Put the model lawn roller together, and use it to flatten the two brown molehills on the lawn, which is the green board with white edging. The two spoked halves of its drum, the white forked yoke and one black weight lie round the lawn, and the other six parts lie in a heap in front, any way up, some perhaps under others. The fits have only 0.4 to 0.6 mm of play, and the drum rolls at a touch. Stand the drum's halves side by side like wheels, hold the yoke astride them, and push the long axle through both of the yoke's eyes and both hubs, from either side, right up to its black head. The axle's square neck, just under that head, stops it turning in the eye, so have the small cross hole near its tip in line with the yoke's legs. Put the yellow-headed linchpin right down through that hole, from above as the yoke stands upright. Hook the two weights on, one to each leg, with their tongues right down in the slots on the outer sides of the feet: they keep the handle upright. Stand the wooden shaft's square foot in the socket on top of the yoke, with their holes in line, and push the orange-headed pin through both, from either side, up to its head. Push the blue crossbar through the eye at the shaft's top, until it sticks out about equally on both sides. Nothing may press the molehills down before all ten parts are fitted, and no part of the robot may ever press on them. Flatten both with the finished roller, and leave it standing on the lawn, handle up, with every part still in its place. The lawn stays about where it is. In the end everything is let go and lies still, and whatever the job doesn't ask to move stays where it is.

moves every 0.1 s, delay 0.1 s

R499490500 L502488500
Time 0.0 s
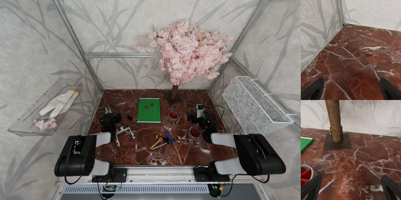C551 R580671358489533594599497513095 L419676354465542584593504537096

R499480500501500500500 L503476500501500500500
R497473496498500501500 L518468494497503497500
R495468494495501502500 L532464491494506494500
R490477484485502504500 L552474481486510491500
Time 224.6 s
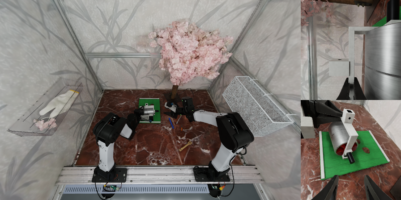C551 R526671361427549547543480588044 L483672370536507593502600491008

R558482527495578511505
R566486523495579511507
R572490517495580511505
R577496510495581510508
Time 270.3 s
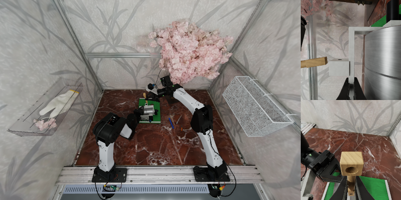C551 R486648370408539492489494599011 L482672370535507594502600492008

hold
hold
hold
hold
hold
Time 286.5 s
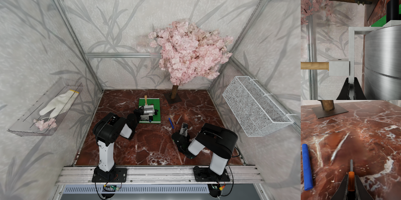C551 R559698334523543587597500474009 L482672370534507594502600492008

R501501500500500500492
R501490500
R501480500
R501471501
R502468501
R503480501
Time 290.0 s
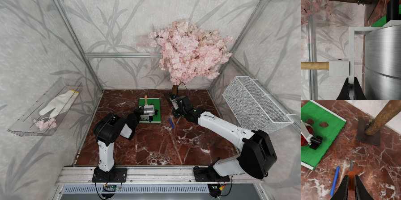C551 R537660361477578558575476562009 L482672370534507594502600492008

R439511511483427506492
R440509509488427513492
R445508503494431520492
R450507499498436525492
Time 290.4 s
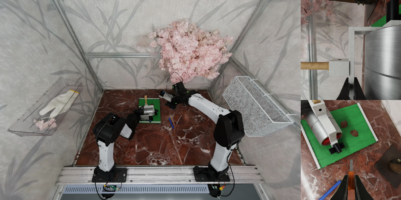C551 R523663372449581529531486594009 L482672370534507594502600492008

R450504491500448526492
R449500489501458525492
R454496483498472519492
R457493482497482514492
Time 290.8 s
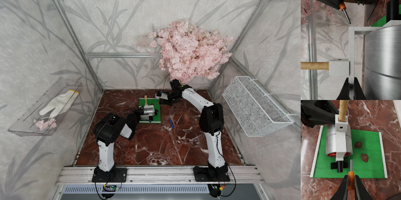C551 R511667376428569507494484599009 L482672370534507594502600492008

R465493480495489509492
R471495482494492507492
R481498487494495506492
R489501489493496505492
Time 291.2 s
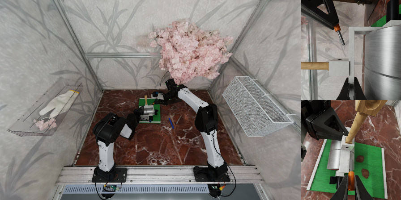C551 R504664373425566504488481597009 L482672370534507594502600492008

R492503489492497505492
R492502489492497505492
R492503489492497505492
R492502489492497505492
R493503490493497504492
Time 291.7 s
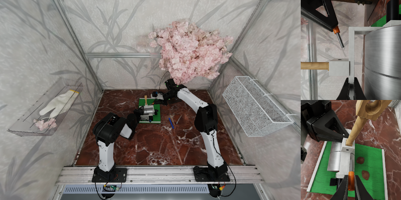C551 R503665372424565501488484598009 L482672370534507594502600492008

R494501492494497503492
R496498494497498502492
R497496497
R499496498
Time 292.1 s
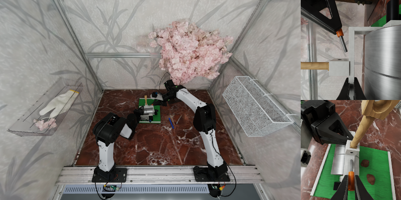C551 R502666371423563497486488598009 L482672370534507594502600492008

R500497499
R501497500
R501497500
R501497500
R501498500
R501498501
R501498500
R501498500
R501498500
R501497501
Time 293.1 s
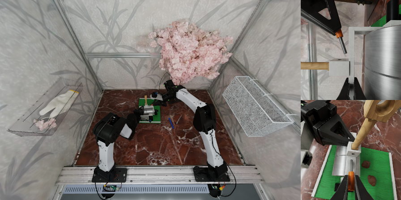C551 R501666370423563496486489598009 L482672370534507594502600492008

R501496501
R500496501
R500496501
R500498501
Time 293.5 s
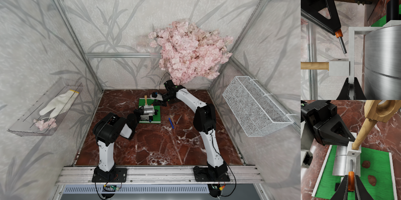C551 R501665370422563496486488598009 L482672370534507594502600492008

hold
hold
hold
R497498502501499499492
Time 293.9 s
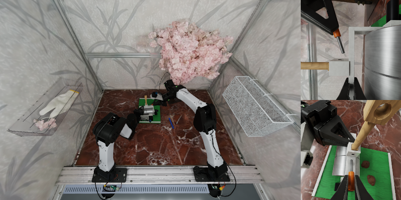C551 R502665370423563497486488598009 L482672370534507594502600492008

R494494502502498499492
R492494501
R492501500499499499492
R494512498496499498492
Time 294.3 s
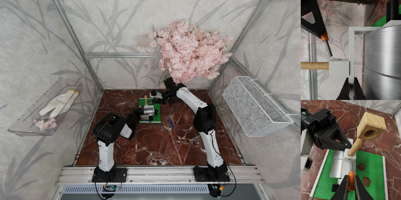C551 R499660371422563499485483597009 L482672370534507594502600492008

R496513500496500498492
R497514502496500498492
R498517501496500498492
R499518502495500498492
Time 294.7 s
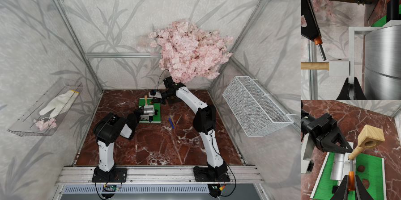C551 R499658371422563499484482597009 L482672370534507594502600492008

R499519501495500498492
R499519501495500498492
R499520501495500498492
R499520501496500498492
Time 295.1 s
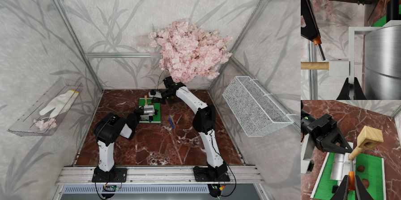C551 R498659371422563498484483597009 L482672370534507594502600492008

R499518501496500498492
R500511500497500499492
R500510499498500498492
R501509498498500498492
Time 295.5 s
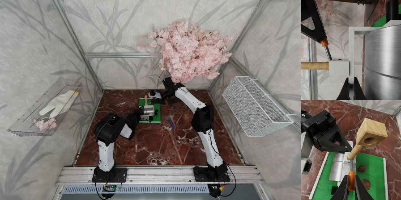C551 R498660371422563498484484597009 L482672370534507594502600492008

R501509499
R501508499
R501508499
R501508499
R501508499
R501508499
R501508499
R501508499
R501507499
R501507499
R501506499
R501506498
R502506498
R502506498
R502506498
R502506498
R506502502498501499492
R510498505499501501492
R513498505498502500492
R516498505
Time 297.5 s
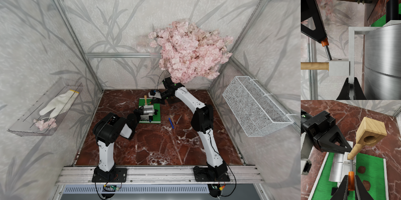C551 R498660371421561496484485597009 L482672370534507594502600492008

R514498504
R514498503
R514498503
R514498503
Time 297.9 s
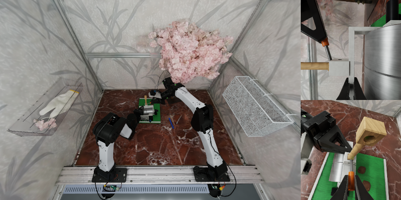C551 R498660371421561496483484597009 L482672370534507594502600492008

R514498503498502499492
R513498503498502499492
R512498503
R507495503
R496481503505499505492
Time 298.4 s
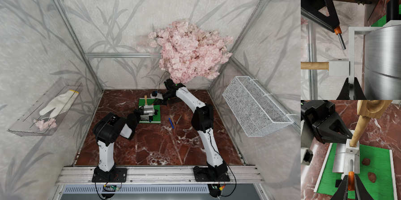C551 R504666372425566494486493599009 L482672370534507594502600492008

R491476504507498506492
R491477503507498506492
R493477503506498506492
R493478503506499506492
R494479502505499505492
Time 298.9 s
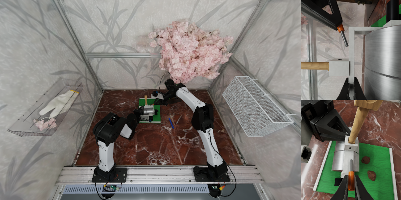C551 R504666372425566495486491599009 L482672370534507594502600492008

R495481500504499504492
R496486498502499503492
R497492498
R497497498
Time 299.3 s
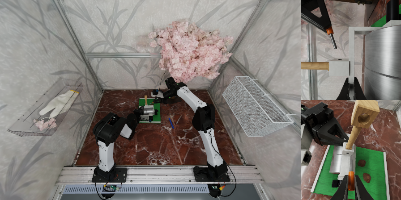C551 R503661373422563497486487598009 L482672370534507594502600492008

R498500499
hold
R500502500
R501505499
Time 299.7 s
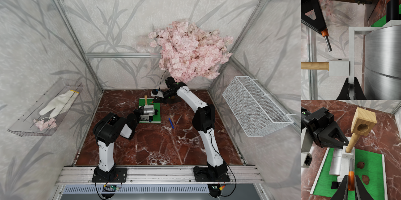C551 R502660373422562498485485598009 L482672370534507594502600492008

R501505499
R501505499
R501505499
R501505499
R501505499
R501505500
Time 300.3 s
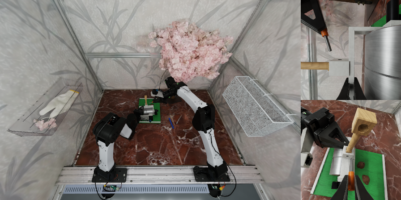C551 R502660373422562497486486598009 L482672370534507594502600492008

R499507498
R497509496499499498492
R497512495500499497492
R497512495501499497492
R499513496500499497492
R500509499502500497492
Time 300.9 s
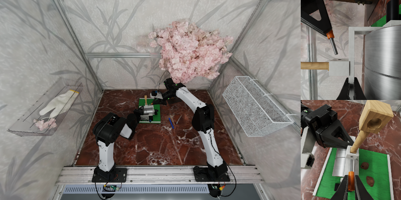C551 R501664370423564494484490598009 L482672370534507594502600492008

R501502503504500498492
R501502503504500498492
R501500503504500498492
R501500503503500498492
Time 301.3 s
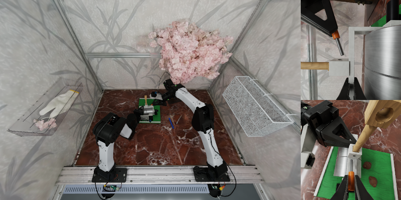C551 R501665370423564494484490598009 L482672370534507594502600492008

R501499503503500498492
R501499503503500499492
R501498502
R500498502
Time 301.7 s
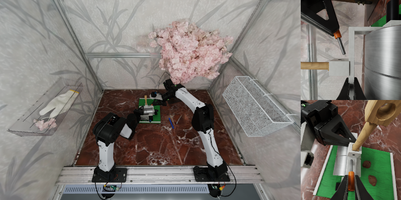C551 R501665370424565495484489598009 L482672370534507594502600492008

R500498501
R500497500
R500497500
R500497500
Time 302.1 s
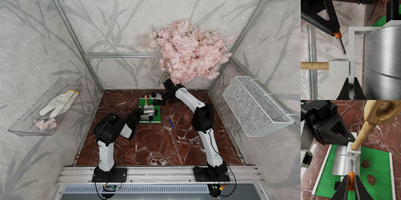C551 R501665370424565495484488598009 L482672370534507594502600492008

R500498500
R498497500
R495497501
R493497501
R492497501
R493500500
R495504500497502500492
R497504501497502500492
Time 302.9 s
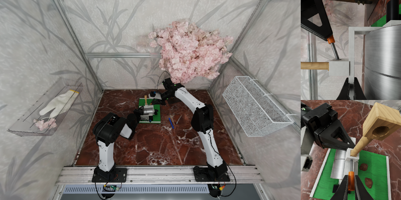C551 R499663370424565496483485597009 L482672370534507594502600492008

R497504501497502500492
R497504501
R497504501
R497504501
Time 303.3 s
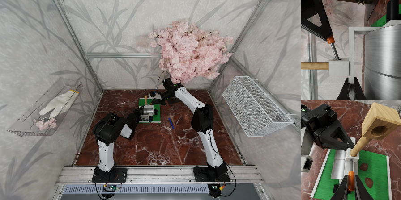C551 R499663371424565496484486598009 L482672370534507594502600492008

R497504501
R497504501
R497504501
R498503501
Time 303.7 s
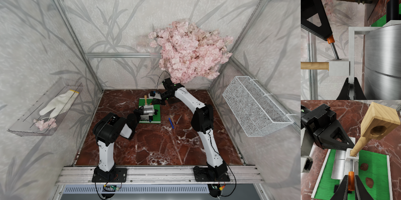C551 R499663371424565497485487598009 L481672370534507594502600492008

R498504501
R498505500
R498506500
R499506499
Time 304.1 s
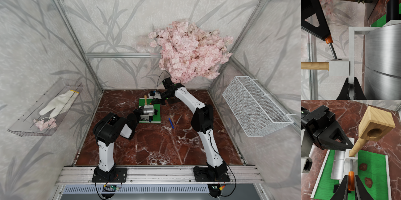C551 R499662371424565497485487598009 L481672370533507594502600492008

R499506499
R499504498
R499504498
R499503498
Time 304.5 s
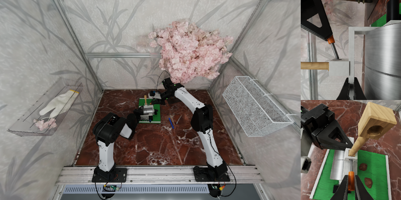C551 R498663371424565497485487598009 L481672370533507594502600492008

R499503498
R499502498
R500501498
R500500498
